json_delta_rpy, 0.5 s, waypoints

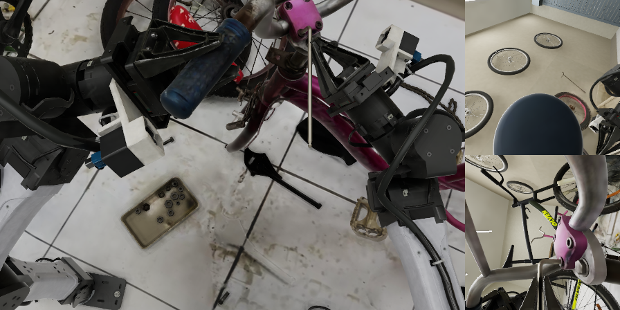R 379 -97 495, 60 75 26, 23 16 -96, 5. L 252 15 638, 13 -91 39, -26 -41 -87, 32. Camera 52 -32 963, 31 5 -95, 16 -99 0

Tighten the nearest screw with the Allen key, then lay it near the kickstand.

{"right": {"position": {"x": -7.0, "y": 11.9, "z": 2.1}, "rotation": {"roll": 3.3, "pitch": 7.8, "yaw": -23.1}, "grip": 0.00}, "left": {"position": {"x": -0.1, "y": 0.0, "z": -0.1}, "grip": 0.00}}
